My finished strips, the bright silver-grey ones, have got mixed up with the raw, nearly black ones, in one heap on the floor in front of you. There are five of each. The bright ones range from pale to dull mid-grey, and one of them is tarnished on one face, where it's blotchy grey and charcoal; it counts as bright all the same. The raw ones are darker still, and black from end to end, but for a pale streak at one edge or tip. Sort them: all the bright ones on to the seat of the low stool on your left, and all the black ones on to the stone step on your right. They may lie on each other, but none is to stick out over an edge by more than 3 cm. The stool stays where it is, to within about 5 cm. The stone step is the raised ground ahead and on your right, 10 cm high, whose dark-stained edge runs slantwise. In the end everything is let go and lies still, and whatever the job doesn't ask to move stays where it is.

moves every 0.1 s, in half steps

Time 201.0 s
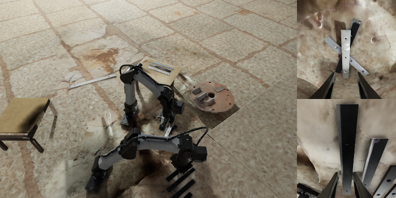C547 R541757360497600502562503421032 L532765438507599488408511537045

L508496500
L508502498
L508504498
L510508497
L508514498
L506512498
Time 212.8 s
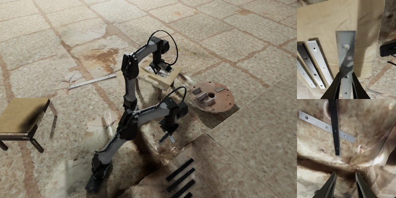C547 R530755417499600501575501434041 L518728528504600503441505420023

R497520545 L509532543494484502490
R500522548500502500500 L510534547493484504490
R498518542 L511532538494488502490
R499518538 L514528525496492501490
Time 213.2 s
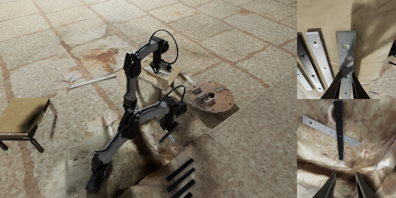C547 R530758422498600500576501435041 L517731533502600501446501416023

R498516528 L513524515
R501516525 L512524513
R499520523 L510528514496496501490
R497524524 L510532512494496502490
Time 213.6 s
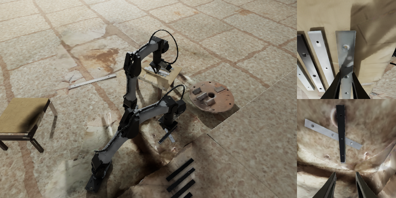C547 R530759424499600501575501434041 L518732534502600501447502416023

R494526523 L507534510493496504490
R494528523499500504500 L509536510493496504490
R495526518 L509532508494498502490
R496520514 L506530507494498502490
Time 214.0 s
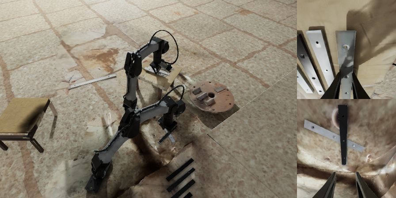C547 R530762425498600500576502435041 L518733535502600501447501415023

R498510513 L506526505494498502490
R498502513 L505526503494498502490
R498502513 L507526502494498502490
R498502513 L507526502494498502490
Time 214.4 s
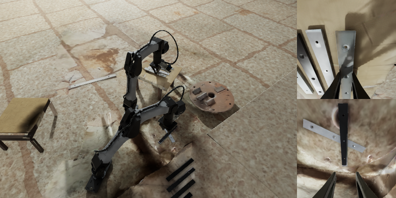C547 R530763426498600500576502435041 L518734535501600500447501415023

R498502513 L507522502
R498502509 L504514501
R501500504 L504506499
hold
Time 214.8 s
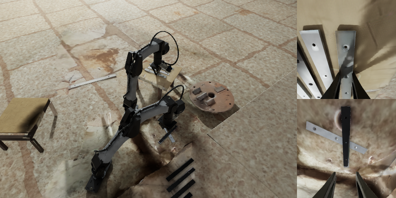C547 R529763427498600501575502434041 L518736536500600499447499415023

hold
hold
R499500496
R499500496
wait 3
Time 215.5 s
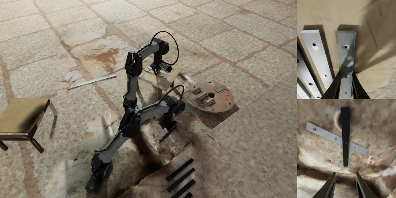C547 R529763427498600501575502434041 L518736536500600499448499415023

hold
hold
R500522500 L502502499498500501514
R500542500 L502502499498500501512
R500562500 L502490499498500501511
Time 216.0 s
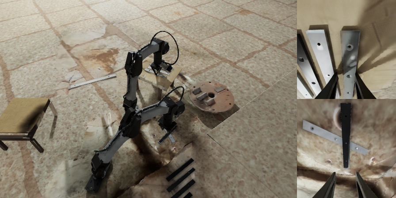C547 R529767427496600500575503434041 L519736537502600501448502414035

R502566501 L495478491
R509560508504500493500 L497454490500500500500
R511556509506500492500 L497434497509500495500
R513536509505500490500 L493442498510500497500
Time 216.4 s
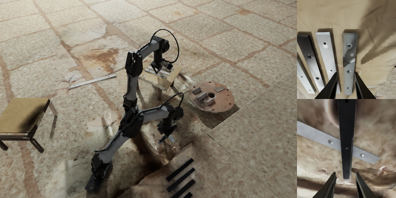C547 R527777426494600499575503434041 L520732536504600500449502414035

R515522508505500490500 L489442497513500496500
R512512507504500493500 L488442495515500493500
R507510504503500495500 L489436499519500492500
R504512501 L489434499518500490500
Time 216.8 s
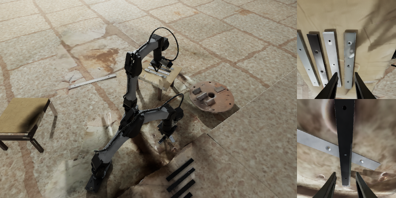C547 R529779427497600500575502434041 L520727536508600503449507414035

R500512500 L490442501517502493500
R499514498 L489452499515502495500
R498514499 L491456498515502495500
R498514499 L492454500515502495500
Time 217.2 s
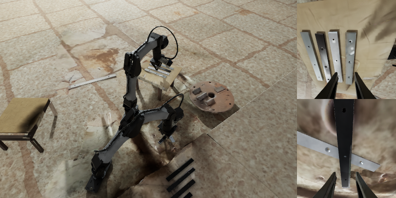C547 R530780427498600501575502434041 L520724536510599506449511415035

R497516497 L490450501517500495500
R497516497 L490452503517500495500
R497514497 L490458501513500496500
R497514497 L490464503513500496500
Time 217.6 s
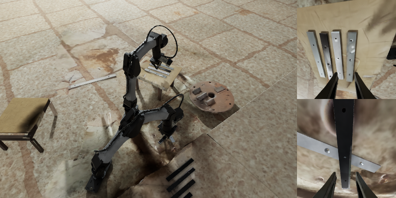C547 R530780428498600501575502434041 L520721536513599509449514415035

R497514497 L490468503512500498500
R497512497 L492470500510502499500
R498508499 L492472500510502499500
R500504500 L490474503510500499500
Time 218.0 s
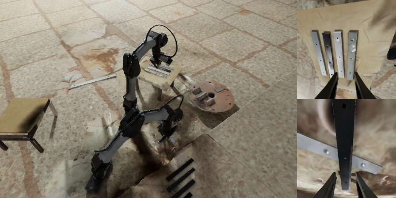C547 R529781427498600501575502434041 L520719536514598511450517415035

L490482501509500502500
L492492502
L495500506
L499504504
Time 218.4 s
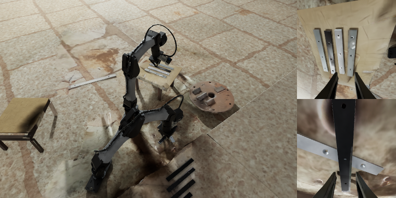C547 R529782427498600501575502434041 L519717536514598514450519416035

L501504504
L502504501
L502504501
L504504501
L504504501
L504504501
L502504501
L502504501
L502504501
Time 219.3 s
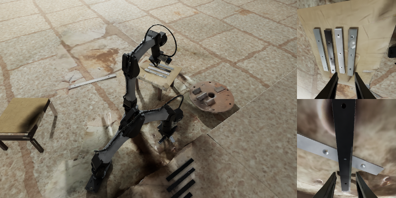C547 R529782427498600501575502434041 L519717536513598515450519416035

R499500498500500500472 L502504501
R499500498500500500472 L502504501
R499500498500500500485
R500500500500500500493
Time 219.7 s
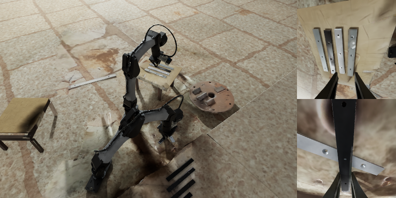C547 R529782427498600501575502434021 L519717536513598514450519416035

R500498500502500499493
R500498500500500500493
R500492500500500500479
R501484502
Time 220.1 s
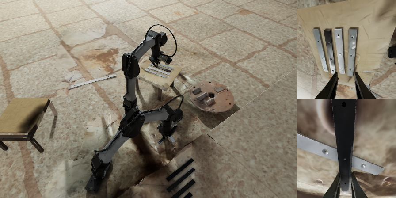C547 R529782427498600501575502434021 L519717536513598514450519416035

R500466500
R500448500
R505418496501500498490
R514396492505500494490
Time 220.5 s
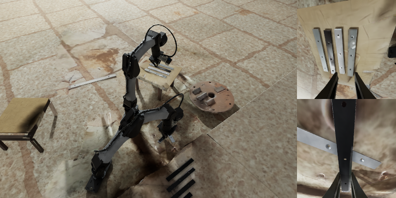C547 R529778427496600500575503434021 L519717536513598514450519416035

R521386479504500493490
R523382466504500493490
R529388450503500495490
R531394443
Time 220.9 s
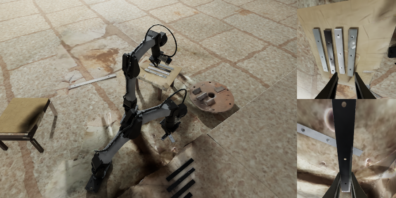C547 R534764423500600502574502433021 L519717536513598514450519416035

R516424457
R501462475498494501490
R486496488495494506490
R489498497497494505490
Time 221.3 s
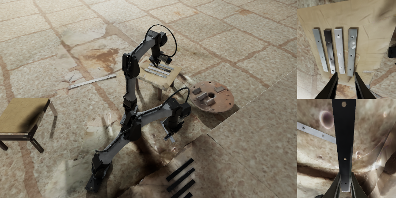C547 R536758418501600502573501432021 L519717536513598514450519416035

R494496500499494502490
R496492501
R499492504
R504494505
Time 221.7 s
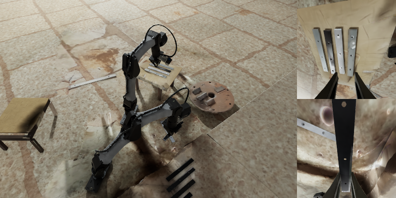C547 R535757418499600501575502434021 L519718536513598514450519416035

R504494505
hold
hold
hold
hold
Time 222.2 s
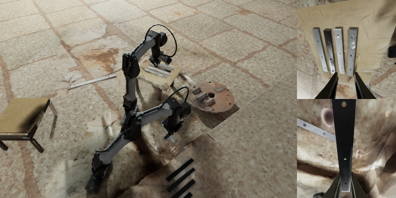C547 R535757418500600502575501434021 L519718536513598514450519416035

hold
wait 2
R502482480501502498490 L503504474501504498508
R504466463501506496490 L507508448503508497508
R504456438501508496490 L511508426503512497500
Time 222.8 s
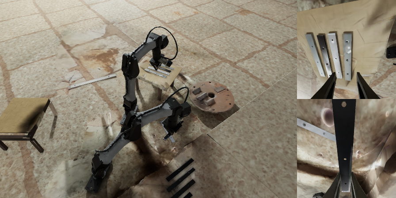C547 R535757417500600502575501434021 L520721531511599511445516418042

R505446419503510495490 L512496421507510496500
R505440405502512493490 L509498426507508496500
R502436403502512491490 L506506429504506501500
R500444408502508493490 L505512432503504503500
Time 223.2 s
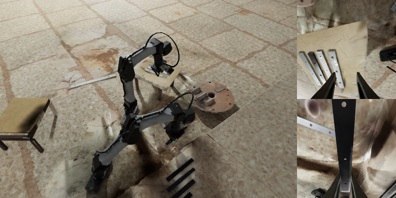C547 R537752404500600501570501429021 L523724516512599509437515424042

R499454413500508494490 L505512432505504503500
R500464410501508496490 L503514432504504501500
R498468409499508498490 L503512432504504501500
R500470408499508498490 L503512434504502501500
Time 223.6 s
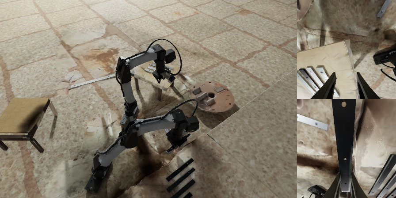C547 R539750390500600501566501425021 L525728503510599507430511429042

R498474409499508498490 L506514436504502501500
R494482410499506498490 L506518436504502501500
R492490411499506498490 L506516436504502499500
R495504422499506498490 L506516438504502499500
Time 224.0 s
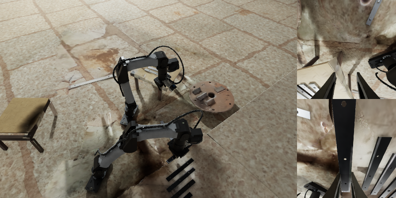C547 R539752376496600501562503422021 L526733490507600505424508435042

R502516430500504494490 L508516437504502499500
R505522455500502492490 L508520437502502499500
R504522472500500492490 L510522436502502499500
R508504485499500490490 L511524438502502499500
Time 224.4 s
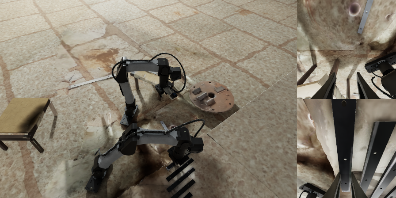C547 R538757370495600502561504421021 L527737477505600503419506441042

R507504488500500492490 L513526438500502500500
R507504488498502494490 L515530437500504500500
R504504486 L516534435498504501500
R504502486 L517536432498504501500
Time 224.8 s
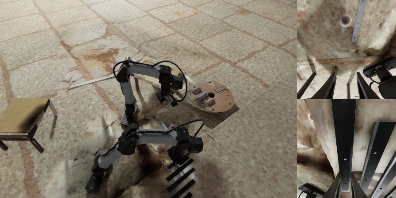C547 R538757370496600502562504421021 L529742465503600503415504448042

R504502486 L519536432498504501500
R505502488 L519538432496504501500
R505502488 L517540432496504501500
R503502489 L517542432496506501500
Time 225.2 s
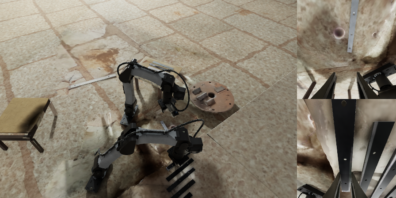C547 R538757370497600502562503421021 L530749454500600502411501454042

R503502489 L518544434496506499500
R502502491 L514530456
R500502494 L512528463496500499500
R498502499 L513526467496500499500
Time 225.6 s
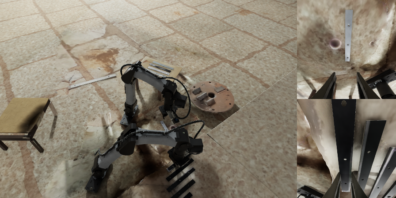C547 R539757369499600501561502421021 L532755446500600500409500458042

R496502501 L511532466
R496502501 L508526472498500501500
R496502501 L507522483
R496502501 L507520488
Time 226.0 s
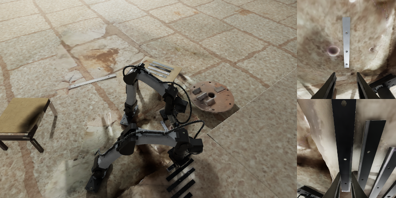C547 R539757369499600501561502421021 L533760442499600499408499460042

L505520490
L504520493
L504518493
L504516493499498498500
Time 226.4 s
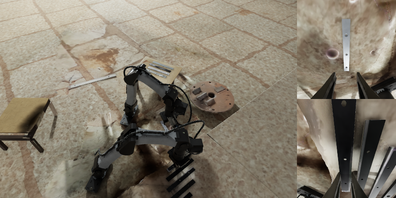C547 R539757368499600501561501421021 L533763440499600499408499460042

R499502502 L504516493
R499502502 L505514494
R499502502 L503510497
L502504499
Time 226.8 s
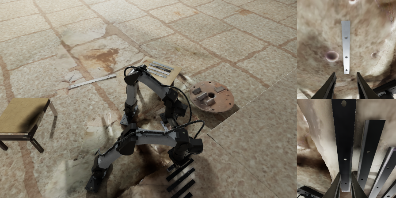C547 R539757368499600501561501421021 L533765439500600499408499460042

hold
hold
hold
hold
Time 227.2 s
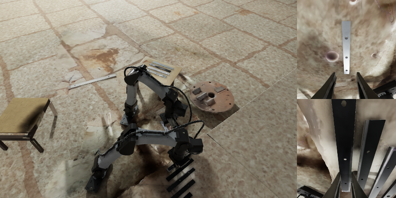C547 R539757368499600501561501421021 L533765439500600499408499460042

hold
hold
hold
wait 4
R499500502500500500514 L500522500
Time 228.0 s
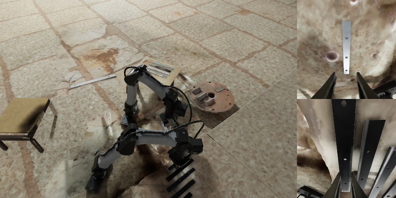C547 R539757368499600501561501421021 L533765439500600499409499459042

R499500502500500500512 L500542500
R499488502500500500511 L500560500
R495478504 L505562496
R495454504 L512558492
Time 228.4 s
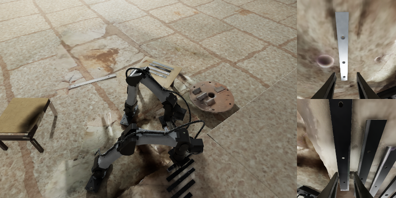C547 R539757368498600499561501421033 L531774441496600501409497459042

R495434504 L516554491496500493500
R497434503 L516538491496500493500
R492436502503500495500 L516524491496500493500
R488446502503500495500 L514514492496500493500
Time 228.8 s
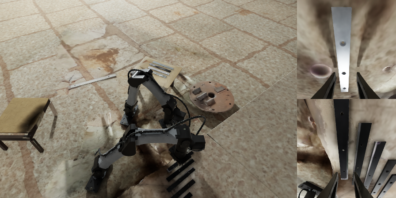C547 R540750368499600499561500421033 L532781440498600500409498459042

R491448505504500493500 L511512495496500495500
R497448505503500491500 L507512496
R499448504503500489500 L505510496
R499450504502500487500 L505508496
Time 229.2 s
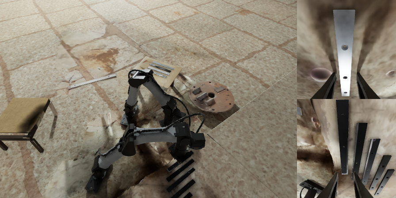C547 R540746368500600499561499421033 L533782440499600499409499459042

R495456506503498489500 L503506497
R495452504503498489500 L501506498
R497446503504500484500 L504508499
R497444503504500484500 L502508499
R497444505504498484500 L501508498
R497444505504498484500 L501508498
R497444505504498484500 L502508499
R497444505504498484500 L502508499
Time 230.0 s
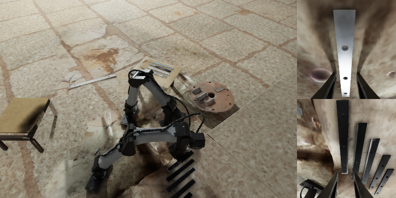C547 R540745368500600499561499421033 L533783440499600499409499459042

R497446505504498484500 L502508499
R495448506504498486500 L502508499
R495462506503500489500 L501508498
R499482504 L501508498
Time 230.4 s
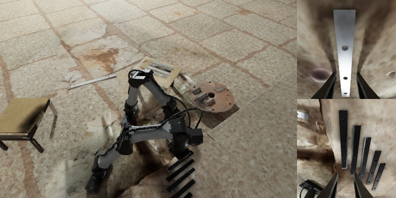C547 R539738368508600500561495421033 L533783440499600499409499459042

L501508498
R502512501 L502508499
R502514501 L502508499
R502514499 L501508498
R502514499 L502508499
R502514499 L504508499
